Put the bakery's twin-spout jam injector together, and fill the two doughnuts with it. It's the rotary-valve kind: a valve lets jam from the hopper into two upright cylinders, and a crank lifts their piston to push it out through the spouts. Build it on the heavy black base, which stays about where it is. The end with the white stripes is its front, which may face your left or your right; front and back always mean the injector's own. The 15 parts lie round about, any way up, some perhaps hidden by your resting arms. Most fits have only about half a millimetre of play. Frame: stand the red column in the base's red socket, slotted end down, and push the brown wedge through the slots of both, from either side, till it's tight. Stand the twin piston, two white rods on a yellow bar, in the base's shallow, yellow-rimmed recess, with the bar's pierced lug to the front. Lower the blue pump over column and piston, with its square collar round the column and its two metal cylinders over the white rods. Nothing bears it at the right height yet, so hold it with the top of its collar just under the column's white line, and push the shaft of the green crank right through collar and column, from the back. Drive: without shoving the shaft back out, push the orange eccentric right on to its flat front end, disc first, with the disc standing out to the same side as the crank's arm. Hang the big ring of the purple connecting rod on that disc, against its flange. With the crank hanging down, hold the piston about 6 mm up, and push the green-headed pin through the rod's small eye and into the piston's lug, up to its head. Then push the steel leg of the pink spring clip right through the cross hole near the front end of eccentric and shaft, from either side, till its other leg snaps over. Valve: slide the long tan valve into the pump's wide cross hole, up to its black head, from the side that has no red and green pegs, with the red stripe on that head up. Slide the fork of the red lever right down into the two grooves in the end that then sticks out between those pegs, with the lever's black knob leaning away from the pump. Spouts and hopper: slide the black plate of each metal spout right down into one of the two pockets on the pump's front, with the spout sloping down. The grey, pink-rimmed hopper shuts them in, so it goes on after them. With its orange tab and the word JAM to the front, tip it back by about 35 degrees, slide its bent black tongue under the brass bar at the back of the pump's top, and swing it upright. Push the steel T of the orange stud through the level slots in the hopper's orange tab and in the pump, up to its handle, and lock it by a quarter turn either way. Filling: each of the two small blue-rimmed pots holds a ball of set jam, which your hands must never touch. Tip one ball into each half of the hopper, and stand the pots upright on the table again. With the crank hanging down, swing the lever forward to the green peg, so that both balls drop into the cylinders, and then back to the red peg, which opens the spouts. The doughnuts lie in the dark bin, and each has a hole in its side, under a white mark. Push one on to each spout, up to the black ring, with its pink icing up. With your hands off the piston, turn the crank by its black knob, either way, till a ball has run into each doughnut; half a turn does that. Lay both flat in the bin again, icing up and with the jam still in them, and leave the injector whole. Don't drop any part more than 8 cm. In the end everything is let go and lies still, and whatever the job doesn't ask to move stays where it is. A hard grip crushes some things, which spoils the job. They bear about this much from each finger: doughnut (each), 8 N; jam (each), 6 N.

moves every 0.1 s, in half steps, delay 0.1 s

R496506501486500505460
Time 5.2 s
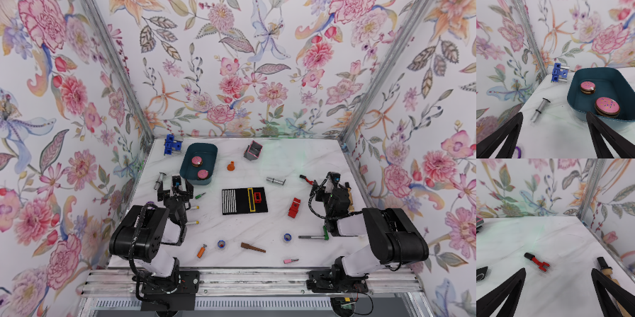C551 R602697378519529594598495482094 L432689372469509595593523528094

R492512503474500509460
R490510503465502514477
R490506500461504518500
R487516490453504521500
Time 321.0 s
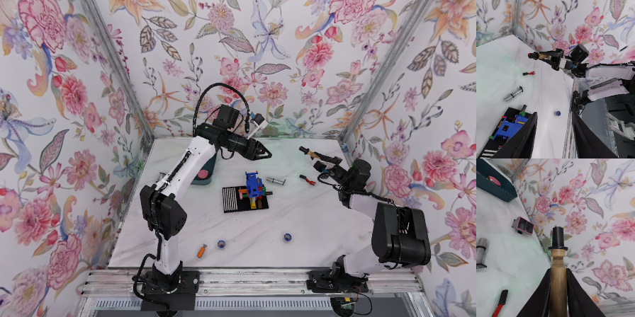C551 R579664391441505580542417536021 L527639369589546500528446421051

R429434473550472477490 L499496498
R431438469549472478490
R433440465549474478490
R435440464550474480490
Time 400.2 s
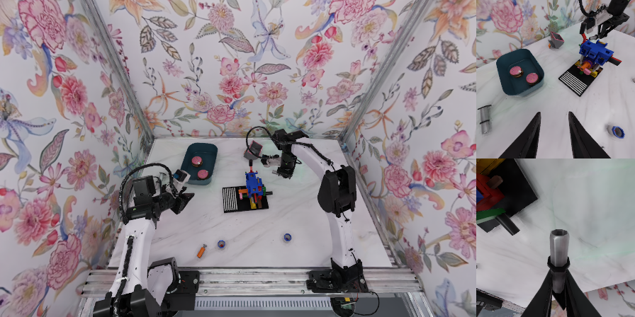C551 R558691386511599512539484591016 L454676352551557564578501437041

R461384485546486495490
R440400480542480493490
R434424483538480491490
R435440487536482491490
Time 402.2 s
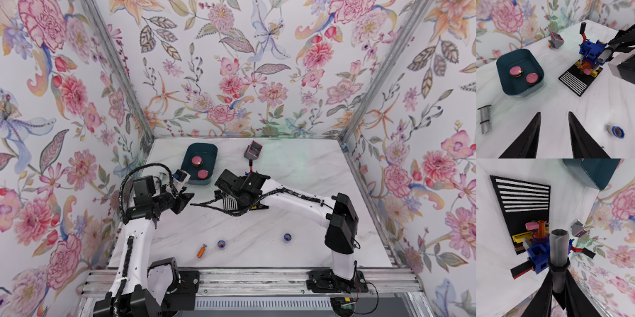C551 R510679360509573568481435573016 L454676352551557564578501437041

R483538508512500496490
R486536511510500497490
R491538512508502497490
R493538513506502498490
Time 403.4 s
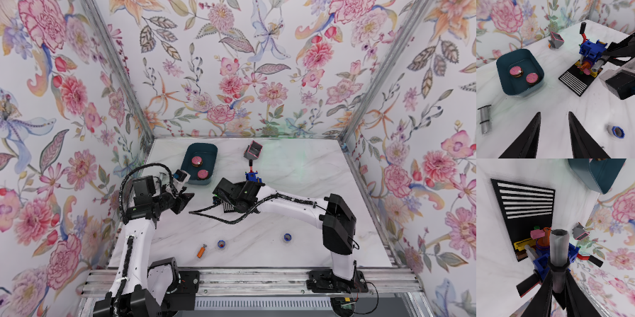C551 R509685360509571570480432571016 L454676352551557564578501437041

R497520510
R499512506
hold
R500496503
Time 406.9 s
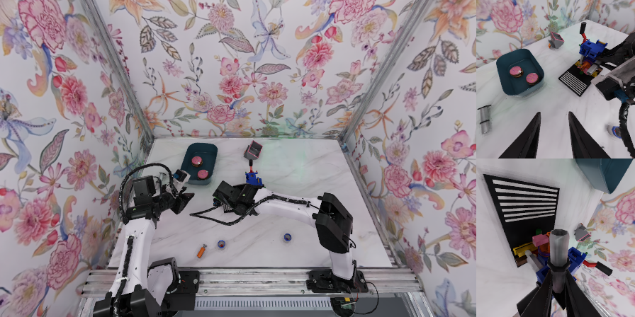C551 R509691361510570571479432570016 L454676352551557564578501437041

R500496500
R498496501
R498494501
R498496501
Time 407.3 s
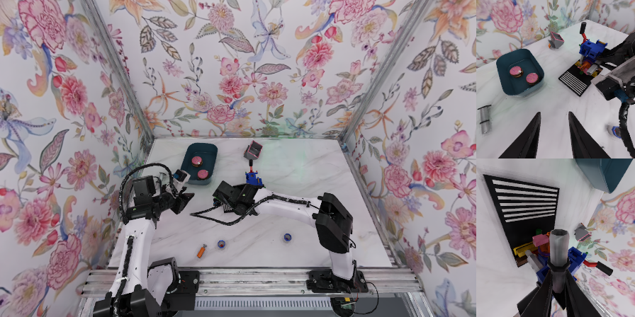C551 R509691361511570571479432570017 L454676352551557564578501437041

R498496501
hold
hold
R501504502500500500505
R501510502
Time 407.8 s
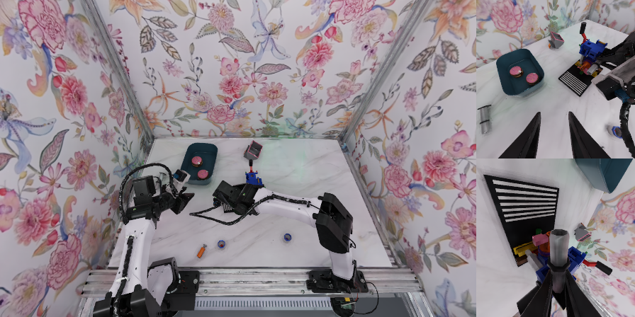C551 R509690361511570571479432570017 L454676352551557564578501437041

R501514502
R498518501
R500518500
R499518498
R500518500
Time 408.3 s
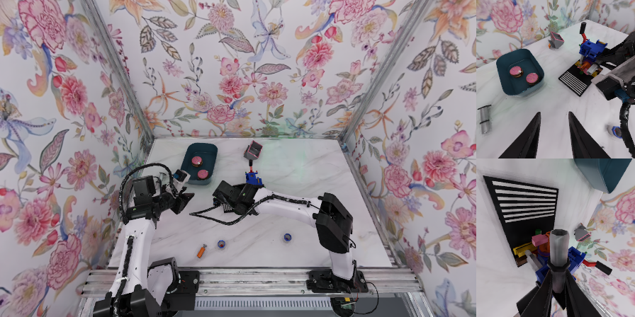C551 R509690361510570571479432570017 L454676352551557564578501437041

R500516500
R500516500
R500516500
R500516500
R500512500
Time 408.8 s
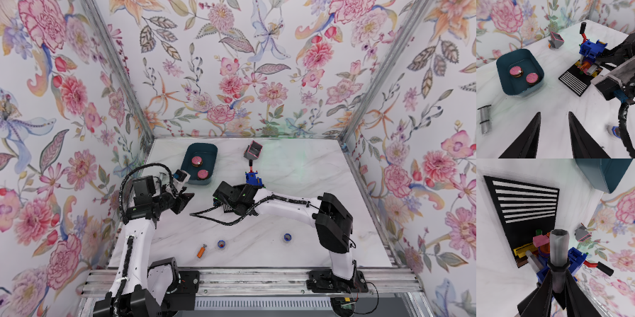C551 R509691361510570571480432570017 L454676352551557564578501437041

R500508500
R500506500
R499506498
R499504498
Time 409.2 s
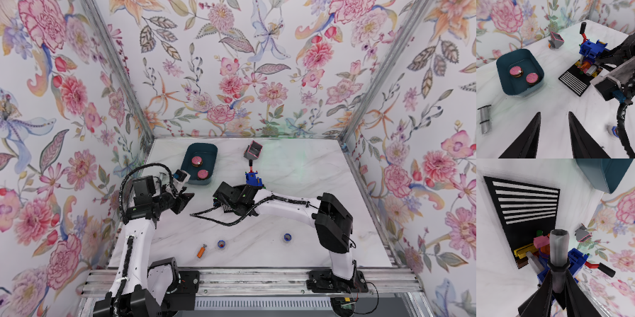C551 R509692361510570571480432570017 L454676352551557564578501437041

R500504500
R500504500
R500504500
R500504500
R500504500
R500504500
R500504500
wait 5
R500508500
R501512502
R502518503
R501522502498502501500
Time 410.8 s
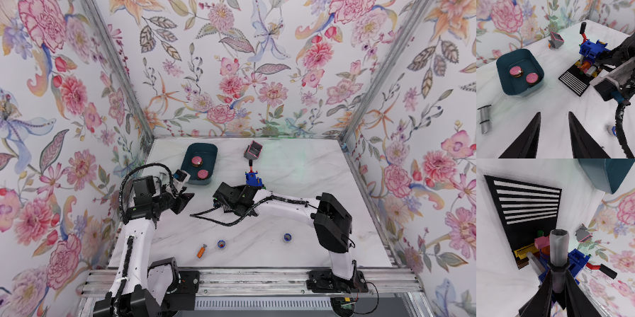C551 R509693361510570571479432570017 L454676352551557564578501437041

R501522502
R501522502
R501516502
R501512502
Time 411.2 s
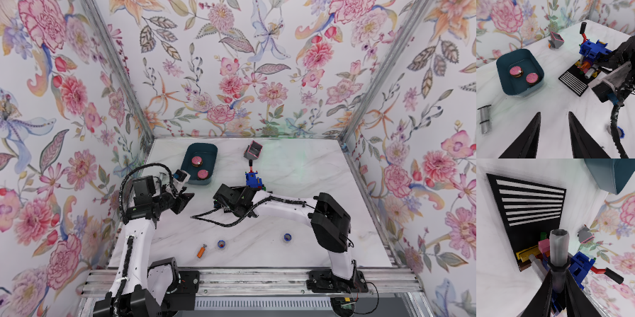C551 R509696361511570570478433571017 L454676352551557564578501437041

R501508502
R501506502
R501506502
R501506502
R501506502
R501506502
R501506502
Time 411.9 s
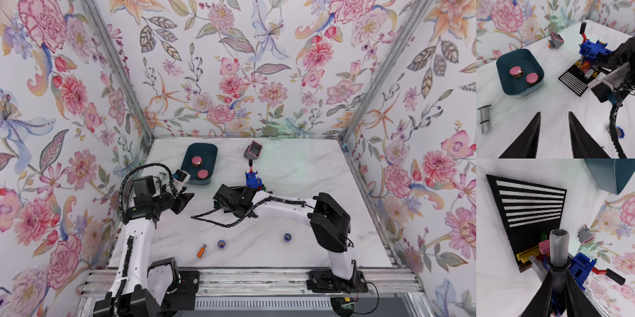C551 R509696361511570571479432570017 L454676352551557564578501437041

R502506499
R502506499
R502506499
R502506499
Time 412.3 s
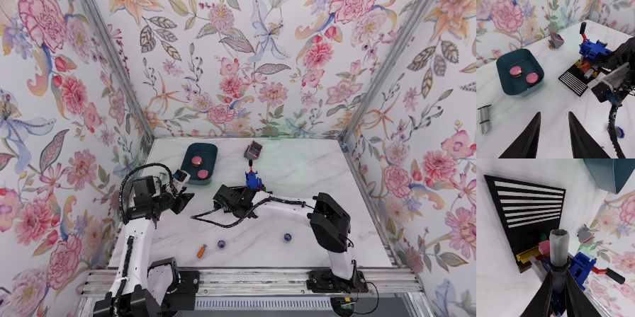C551 R509696361511569571479431570017 L454676352551557564578501437041

R502506499
R499502498498500501527
R498498497500498500527
R497490492502498499517
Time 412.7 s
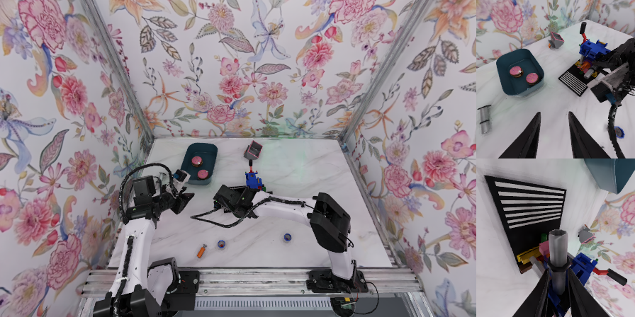C551 R509697361511570570480432571042 L454676352551557564578501437041

R493480488
R494472479
R495462474
R492448460
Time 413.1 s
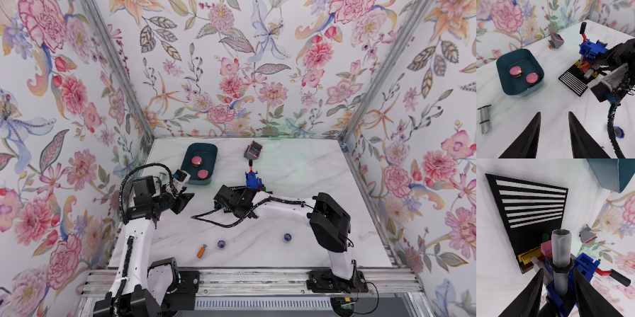C551 R509698360511571570480433571043 L454676352551557564578501437041

R492434453
R492432466505500504500
R497438480507500502500
R503444490508502504500
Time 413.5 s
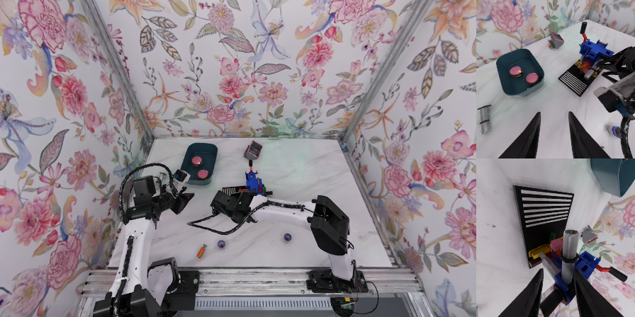C551 R508696355512572569478434572043 L454676352551557564578501437041

R502444499508500504500
R499442498509500506500
R497442500509500506500
R497448500509500506500
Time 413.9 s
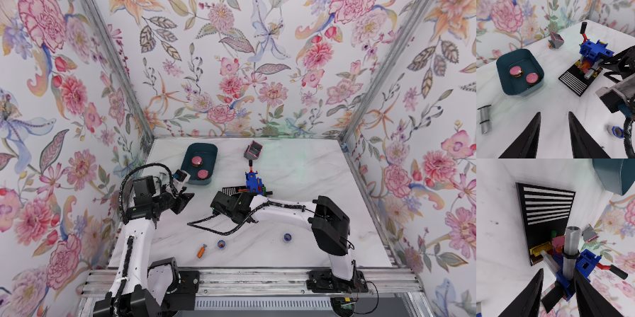C551 R508694355512572569479434572043 L454676352551557564578501437041

R497464500507500502500
R500488500
R503504500
R503510500
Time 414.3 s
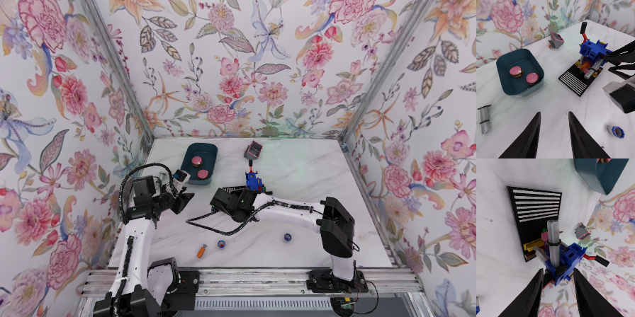C551 R508688355510569571480431570043 L454676352551557564578501437041

R500510500
R500510500
R500510500
R500510500
R500510500
R500508500
R500510500
R500508500
R512484506497504512500 L479502521490492503500
R527460512494508525500 L456504541478484507500
R526458511493508528500 L456500541479484509500
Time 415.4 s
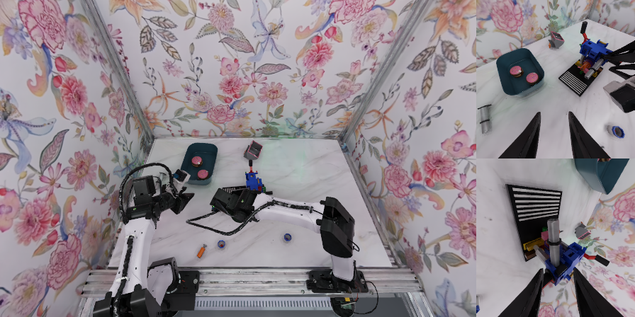C551 R509689355511570571481432571043 L453676353550559563579500438041

R533434510494510538500 L444506548476480511500
R532424509492512546500 L437514543473478513500
R527440502490510540500 L440506540477480513500
R535442503490510543500 L434516543473480513500
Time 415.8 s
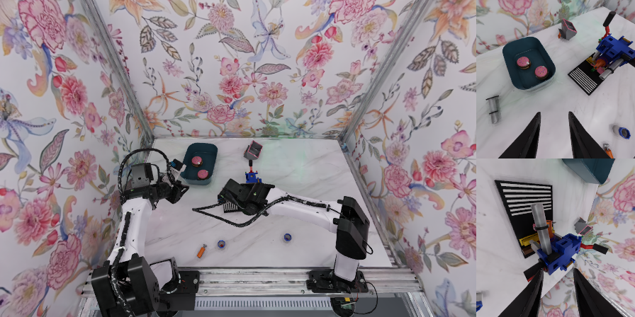C551 R515680357504573569497431573043 L445677362541569559584496446041

R541448501489510541500 L432526539468480514500
R539454498489508538500 L437524536471482512500
R543448500490510543500 L433530534470482513500
R546448498491512544500 L430534531468480514500
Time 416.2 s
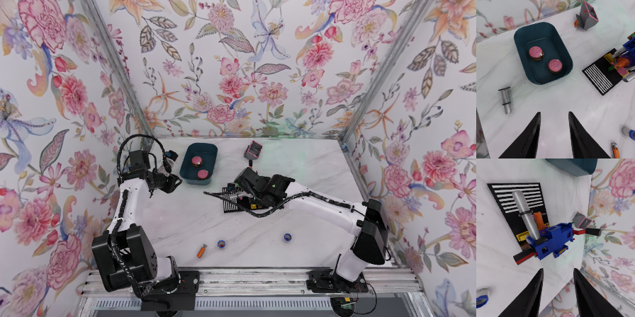C551 R522674359498576565513435575043 L436681369533579552588494454041

R543456497490510540500 L435530530470482513500
R548456496492512542500 L429540526468482514500
R551462494491512544500 L426544521465482514500
R548468491490510540500 L430544521468484514500
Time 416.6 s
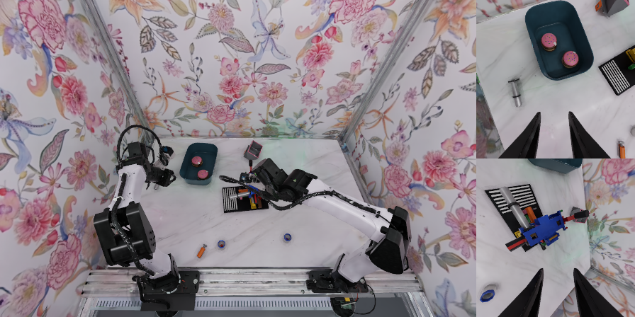C551 R532669359491578563530442576043 L427685375524587543592494461041

R553468490493512543500 L428550517465484514500
R552470488493510543500 L428554512464484515500
R552478488493510540500 L430552511465486514500
R552480488494510542500 L428558505463486514500
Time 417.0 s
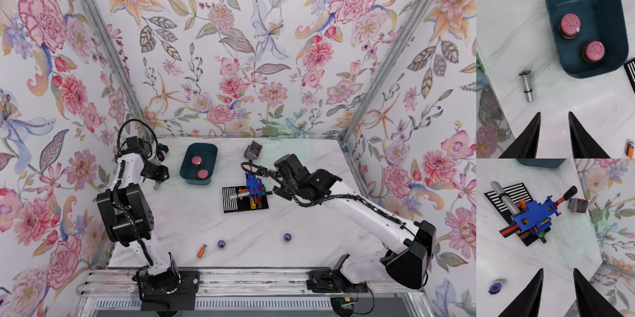C551 R545667359486578561546451574043 L417692381515594531595495468041

R549486485494510542500 L428564497460486513500
R546490485494510542500 L431562495463486514500
R549494482496510544500 L434562490464488512500
R551498484495510546500 L438560485463490511500
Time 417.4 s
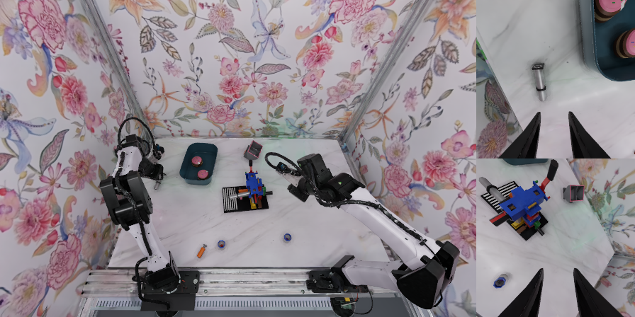C551 R557668357481579559561462570043 L407700383508598517596497473041

R541498484497508542500 L448550484469490509500
R536502485501504544500 L465536481476492505500
R533506485502502546500 L482522476482496503500
R526508485503500543500 L490510480487496503500
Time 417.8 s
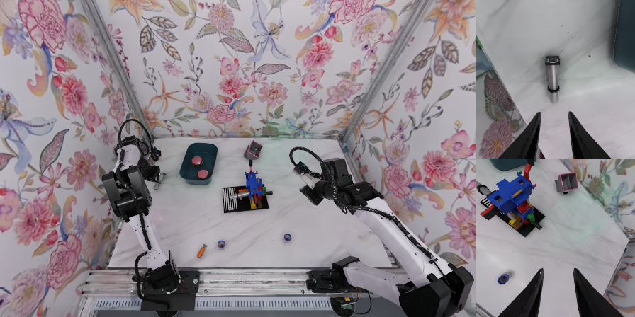C551 R569672354475578557574477563043 L402706383504600509597498476041

R523500490509496541500 L492508486490496500500
R509494496515490539500 L493508488490496500500
R506496495515488536500 L494508489492498499500
R503490498517486532500 L494510489492498499500
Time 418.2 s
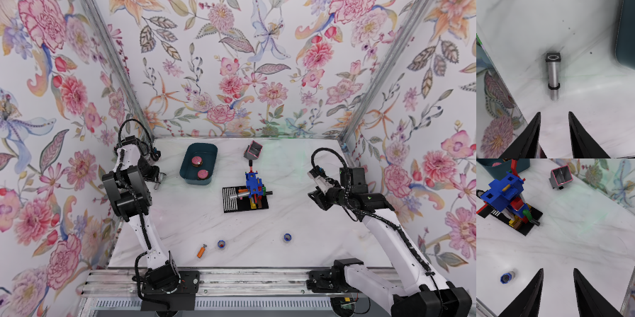C551 R577677353467574558581491558043 L401705383503600507597499477041

R492482499519484525500 L497510490494498499500
R490478500521484521500 L497508492
R490476500523484520500
R494476502522484519500
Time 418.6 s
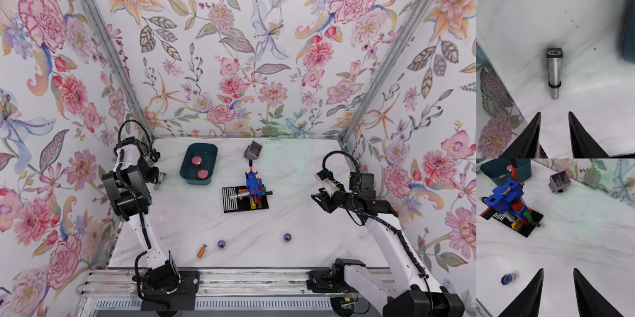C551 R579679352459569560582498558043 L401706382503600505597498477041

R497478502522486519500
R494478502523484517500
R494480499522484516500
R490478500520484513500
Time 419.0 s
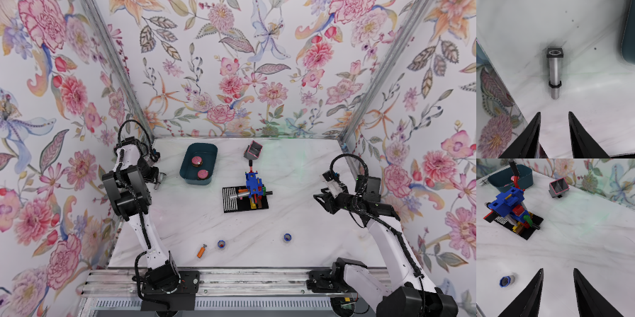C551 R582680352455564562582501558043 L401706382503600504597498477041

R487474500520486510500
R483474501518486507500
R484478499515488506500
R487478500514490505500
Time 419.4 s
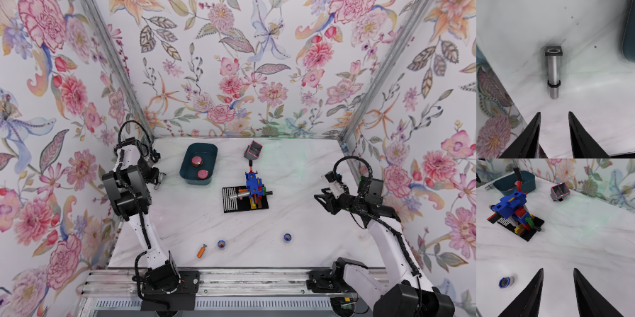C551 R582679353452561563580501559043 L401707381504600504597497477041

R487478500514490505500 L501496502
R489482498511492504500 L501496502
R492488499507494502500 L501496502
R494494499
